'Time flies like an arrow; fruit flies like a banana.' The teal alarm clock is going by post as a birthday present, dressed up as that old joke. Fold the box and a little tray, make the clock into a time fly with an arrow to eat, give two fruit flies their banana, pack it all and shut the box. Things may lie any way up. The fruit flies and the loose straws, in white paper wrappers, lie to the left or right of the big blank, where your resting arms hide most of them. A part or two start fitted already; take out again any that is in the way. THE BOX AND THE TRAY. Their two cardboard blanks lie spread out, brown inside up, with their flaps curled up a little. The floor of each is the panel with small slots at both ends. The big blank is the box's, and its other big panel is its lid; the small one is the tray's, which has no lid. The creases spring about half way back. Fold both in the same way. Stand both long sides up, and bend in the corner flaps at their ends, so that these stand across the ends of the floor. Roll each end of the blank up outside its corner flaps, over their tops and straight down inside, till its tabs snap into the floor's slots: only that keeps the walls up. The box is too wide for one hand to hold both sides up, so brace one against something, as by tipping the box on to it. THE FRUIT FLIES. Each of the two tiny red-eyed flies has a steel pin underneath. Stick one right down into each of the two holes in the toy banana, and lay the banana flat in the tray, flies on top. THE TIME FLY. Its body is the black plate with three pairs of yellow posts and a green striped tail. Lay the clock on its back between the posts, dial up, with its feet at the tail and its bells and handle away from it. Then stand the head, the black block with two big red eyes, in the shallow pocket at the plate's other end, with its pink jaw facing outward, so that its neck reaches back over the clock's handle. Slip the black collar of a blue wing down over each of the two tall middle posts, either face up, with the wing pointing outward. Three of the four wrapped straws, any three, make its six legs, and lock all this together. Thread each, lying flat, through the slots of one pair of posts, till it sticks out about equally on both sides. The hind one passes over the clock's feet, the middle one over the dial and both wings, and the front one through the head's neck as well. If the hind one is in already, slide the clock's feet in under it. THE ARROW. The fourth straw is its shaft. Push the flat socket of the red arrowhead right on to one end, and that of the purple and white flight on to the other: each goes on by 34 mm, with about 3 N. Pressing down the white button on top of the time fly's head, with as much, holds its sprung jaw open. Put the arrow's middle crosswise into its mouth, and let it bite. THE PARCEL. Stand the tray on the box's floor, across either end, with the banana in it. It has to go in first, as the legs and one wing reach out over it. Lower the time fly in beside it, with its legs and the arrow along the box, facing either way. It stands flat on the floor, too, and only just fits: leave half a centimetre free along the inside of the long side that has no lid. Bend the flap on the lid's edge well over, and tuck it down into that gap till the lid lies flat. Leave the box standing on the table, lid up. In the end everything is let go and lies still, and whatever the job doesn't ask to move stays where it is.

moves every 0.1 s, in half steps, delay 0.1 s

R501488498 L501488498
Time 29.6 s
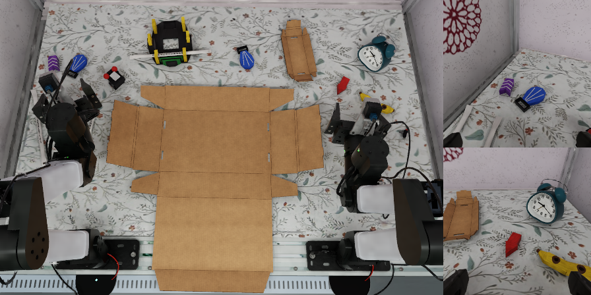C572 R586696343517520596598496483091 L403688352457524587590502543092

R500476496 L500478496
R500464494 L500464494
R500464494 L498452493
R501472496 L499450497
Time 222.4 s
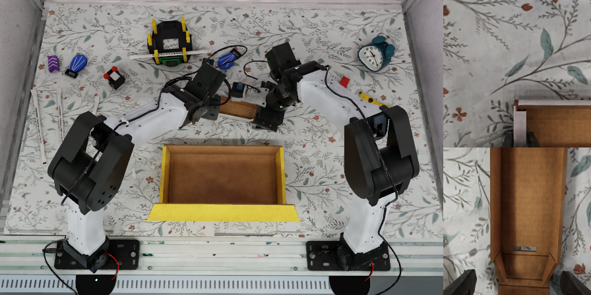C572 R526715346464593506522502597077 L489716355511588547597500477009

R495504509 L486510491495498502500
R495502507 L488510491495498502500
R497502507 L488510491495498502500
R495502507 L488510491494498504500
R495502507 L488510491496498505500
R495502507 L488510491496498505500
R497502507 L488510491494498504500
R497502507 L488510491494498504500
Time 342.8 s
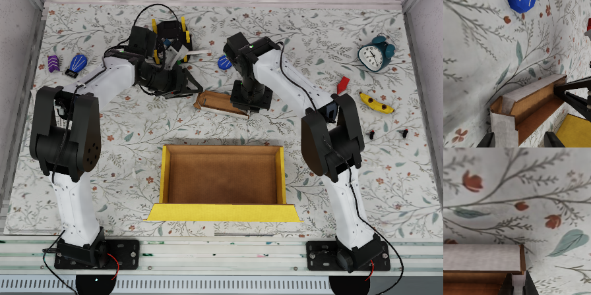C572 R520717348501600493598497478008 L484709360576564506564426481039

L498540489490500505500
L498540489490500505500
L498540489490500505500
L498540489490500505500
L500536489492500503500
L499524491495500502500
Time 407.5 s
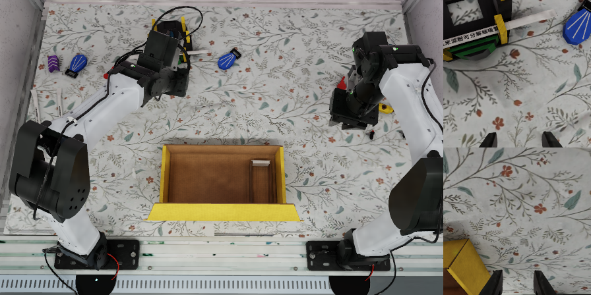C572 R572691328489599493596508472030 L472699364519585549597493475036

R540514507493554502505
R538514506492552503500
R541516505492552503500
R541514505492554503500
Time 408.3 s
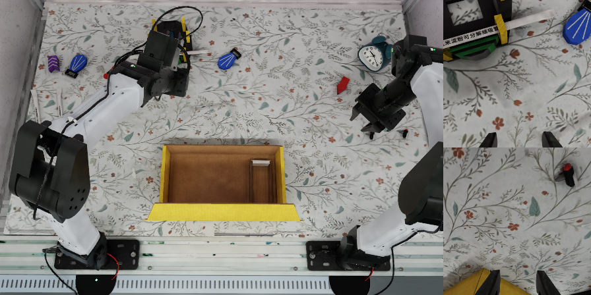C572 R586695330482598495566508426035 L472699364519585549597493475036

R542510503492552503500
R542510503492554503500
R543508506492554503500
R543508506492554503500
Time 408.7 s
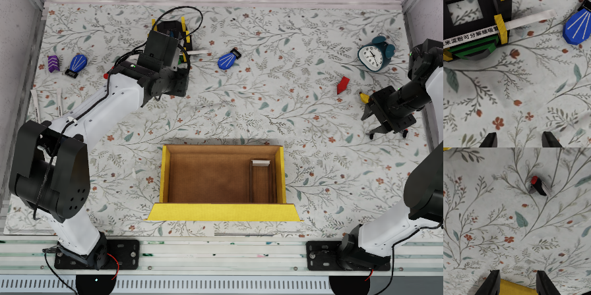C572 R593697330479598496543506410035 L472699364519585549597493475036

R545508506492552503500
R546510509493552502500
R543510510496550500500
R531506509497538501500
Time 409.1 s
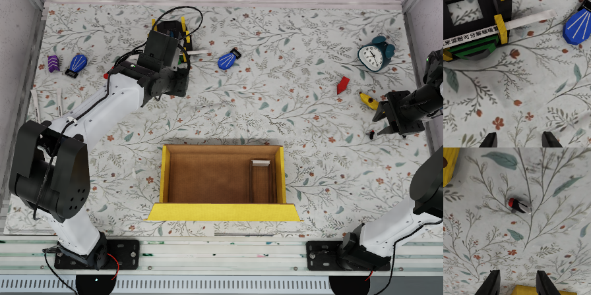C572 R599699330476597497521502402035 L472699364519585549597493475036

R522510509498528499505
R514516508498520499505
R513520505498516499500
R512522502497514501500
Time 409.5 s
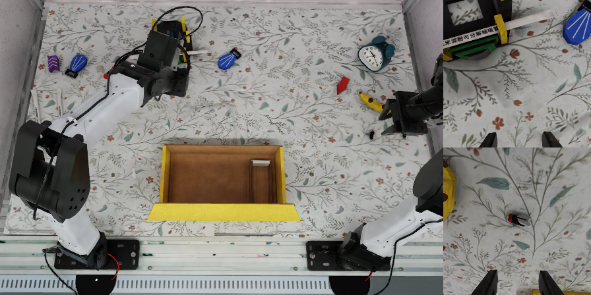C572 R603701331475597501503501400039 L472699364519585549597493475036

R511524498496512500500
R510524497496510500500
R508522497496510500500
R508520497496510500500
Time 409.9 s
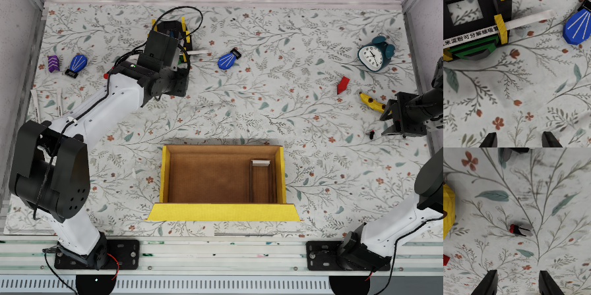C572 R605704332475597502497501400040 L472699364519585549597493475036

R506514496496506500500
R504510495
R500506494
R500506494
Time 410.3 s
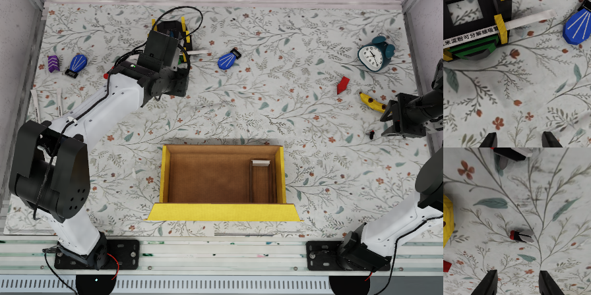C572 R606705332474597502494500400040 L472699364519585549597493475036

R500504494
R500504494
R500504494
R500504494
R500504494
R500504494
R500504494
R500504494
R500502494
R501502496
hold
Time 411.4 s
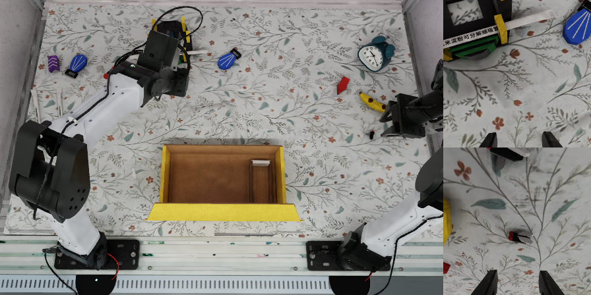C572 R606706332474597501493500400040 L472699364519585549597493475036

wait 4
R499518497500502500500
R497534497500504500500
R498534499
R502532507503506499500
R505528515506506496500
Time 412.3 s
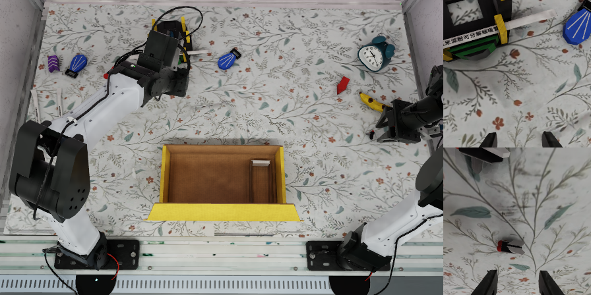C572 R605710330473596499492497400040 L472699364519585549597493475036

R504528512506506496500
R502524511505504498500
R501518513505502498500
R501516513505500498500
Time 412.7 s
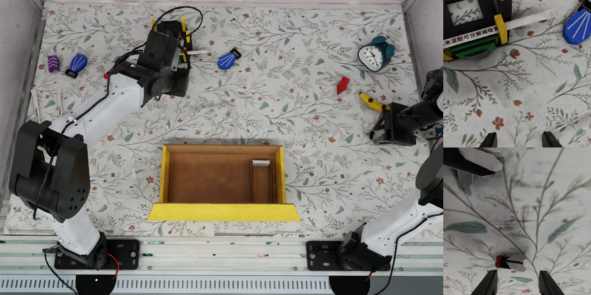C572 R605714330473596500489497401040 L472699364519585549597493475036

R499516513
R498518510
R496516509
R496510509
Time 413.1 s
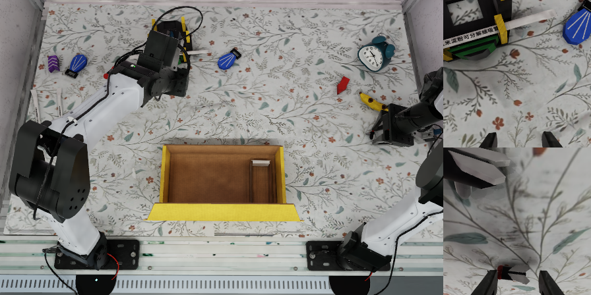C572 R605716330474596501489497401040 L472699364519585549597493475036

R498506510
R498502510
R499502508
R497502507
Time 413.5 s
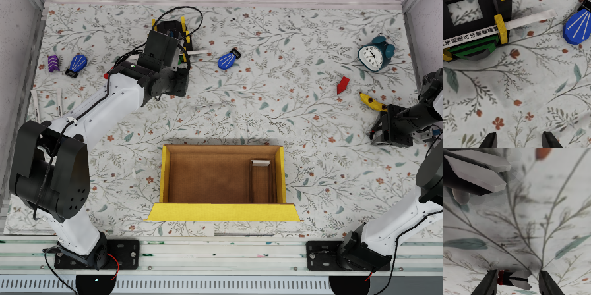C572 R605718330474596501488498401040 L472699364519585549597493475036

R497502507
R497502507
R497502507
R497502507
R497502507
R497500507
R498500506
R497500503
R497500503
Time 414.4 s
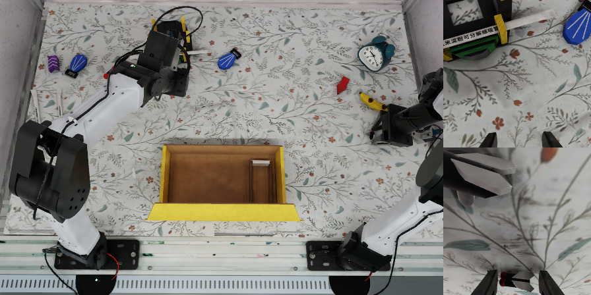C572 R605718331474597502488499401040 L472699364519585549597493475036

R497500503
R497500503
R497500503
R497500503
R497500503
R497500503
R497500503
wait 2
R500500500500500500495
R500500500500500500495
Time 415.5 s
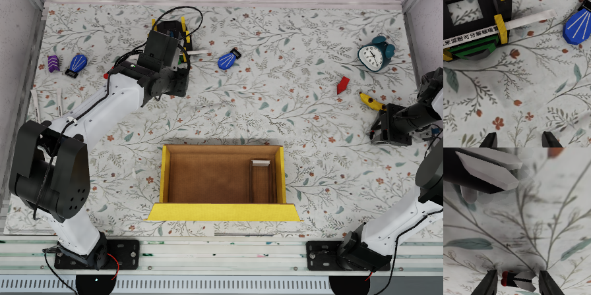C572 R605718331474597502489499401039 L472699364519585549597493475036

R500500500500502500495
R500500500500502500495
R500500500500500500495
R501500498500500500495
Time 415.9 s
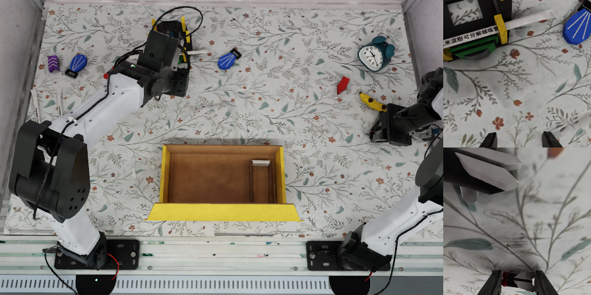C572 R605718331474597502488499401031 L472699364519585549597493475036

R501500498500500500495
R501498498500500500495
R501498498500500500495
R500498500500500500509
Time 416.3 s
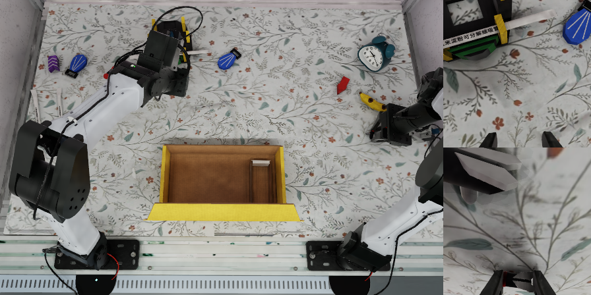C572 R605718331474597502488499401029 L472699364519585549597493475036

R500500500
R501500498
hold
R502456501505494498500
R502414505508490497500
R507402511519478490500
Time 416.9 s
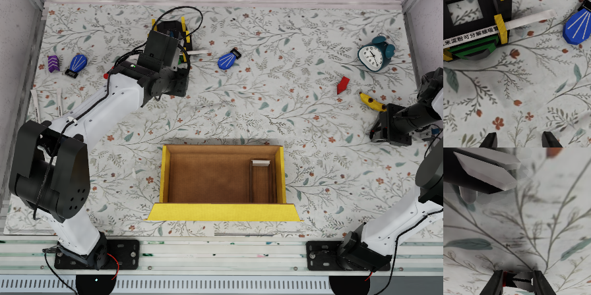C572 R605717331474597501489498401029 L472699364519585549597493475036

R510402523530468483500
R509426521535460481500
R510450523535456481500
R514468525536456479500
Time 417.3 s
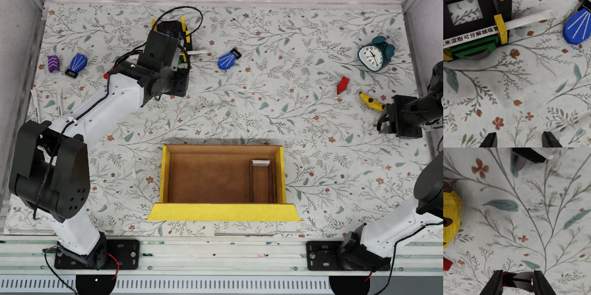C572 R605707333478597509499509400029 L472699364519585549597493475036

R515474527536454477500
R518472532539454476500
R520468538542454473500
R522468538543454471500
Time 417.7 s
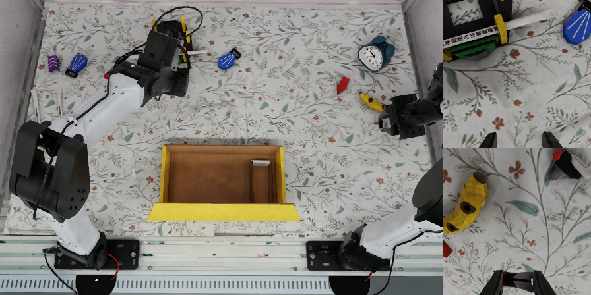C572 R606706336483597518522522405029 L472699364519585549597493475036

R522466538544454469500
R523466541544454469500
R522464543544454468500
R520462542543454465500
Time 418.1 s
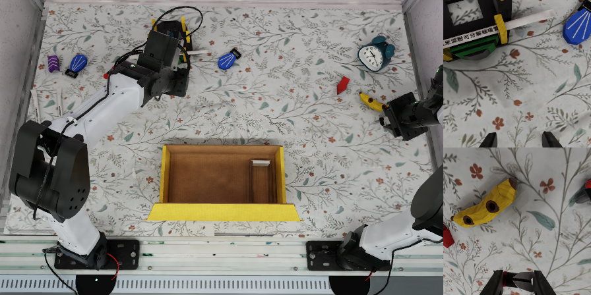C572 R607706338488595529544531416029 L472699364519585549597493475036

R520460544543454465500
R520458544544456463500
R522458545546456464500
R520456544545456461500
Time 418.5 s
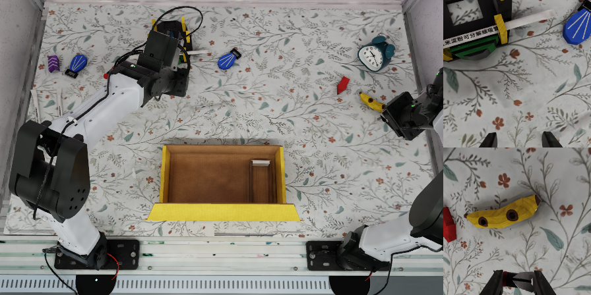C572 R609706340492592538561535429029 L472699364519585549597493475036

R521454546545456459500
R522450545546458458500
R522450545544458457500
R522448545545460455500
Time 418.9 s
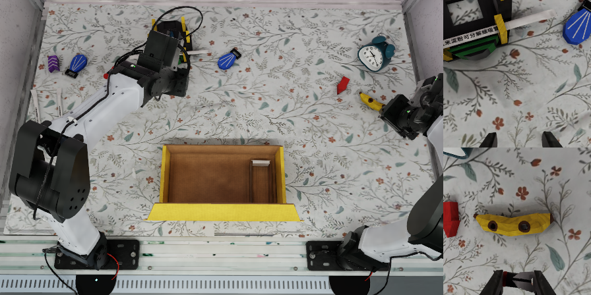C572 R610706343497587550580532450029 L472699364519585549597493475036

R522446545545460455500
R520444542544460452500
R522442543544462452500
R522440543544462451500
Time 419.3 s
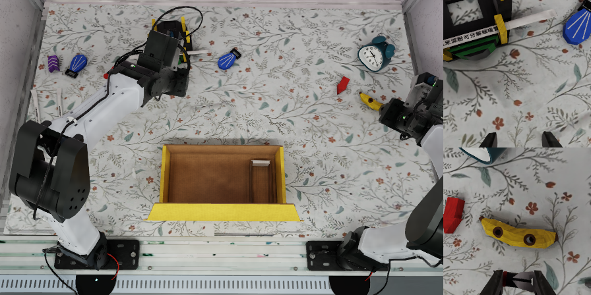C572 R610706345501580560592522469029 L472699364519585549597493475036

R523440541544464451500
R521444540545464449500
R521444540545464449500
R520450538540470455500
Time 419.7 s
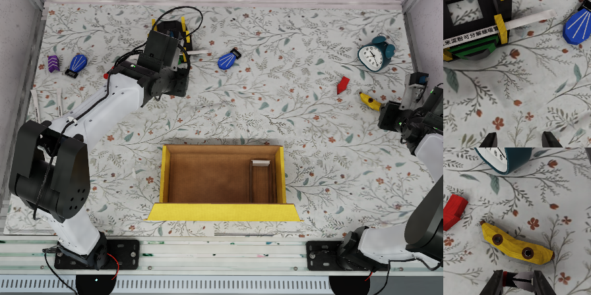C572 R611706347504573569599507487029 L472699364519585549597493475036

R519454535538476463500
R518462532532482472500
R515472527528484476500
R514480525525486479500
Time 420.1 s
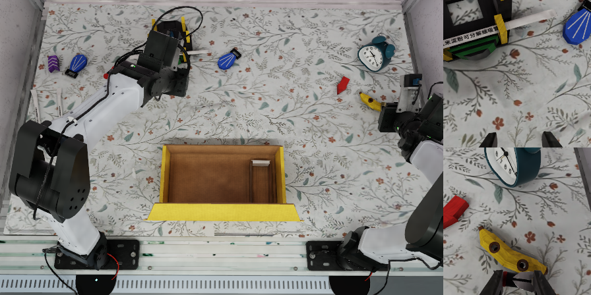C572 R612705349506565576600494497029 L472699364519585549597493475036

R513482522522488481500
R511476521522490483500
R511468521520492486500
R512464519519494490500
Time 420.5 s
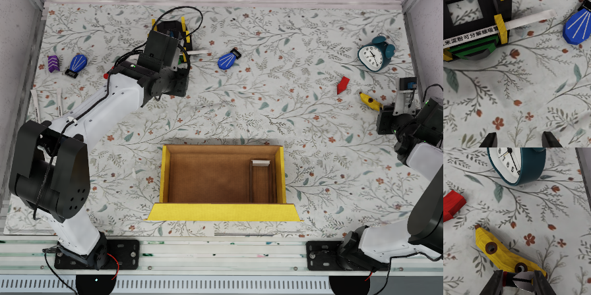C572 R613708350506562578599489501029 L472699364519585549597493475036

R511466517516494491500
R510468514515496493500
R510470514514496492500
R510470514513496494500
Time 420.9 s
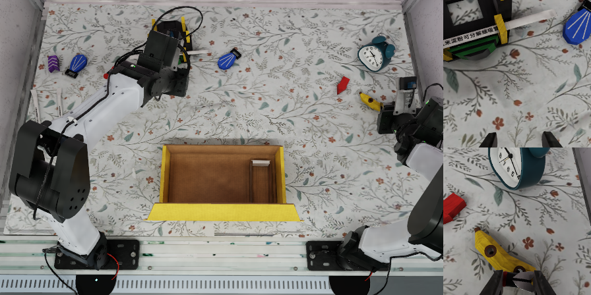C572 R613707351506560580599488502029 L472699364519585549597493475036

R510470514513496494500
R510472514513496494500
R510472514513496494500
R510472514513496494500
R510470514513498494500
R510470514513498494500
R508472512513498494500
R508474512510498495500
R508476512510498495500
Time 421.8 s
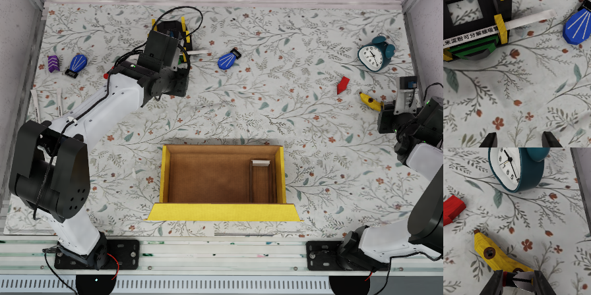C572 R613707351506559580599487502029 L472699364519585549597493475036

R507476509510498495500
R507476511510498495500
R507476509510498495500
R507478509510498495500
R507478509510498495500
R507478509510498495500
R507478509510498495500
R505480508508498497500
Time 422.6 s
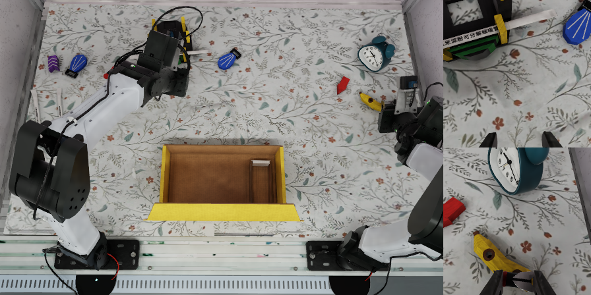C572 R613706351506559581599487502029 L472699364519585549597493475036

R505480508508498497500
R506480507508498497500
R505480508508498497500
R505480508508498497500
R506480507508498497500
R505480508508498497500
R505480508508498497500
R505480508508498497500
R505480508508498497500
R505480508508498497500
R506480507508498497500
R506482507508500497500
R504484506506500496500
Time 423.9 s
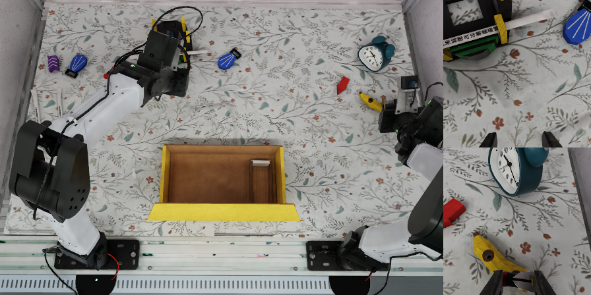C572 R614706351506558581599486503029 L472699364519585549597493475036

R502486505505500498500
R502488505
R502488505
R502494505
R503502503
R503502503
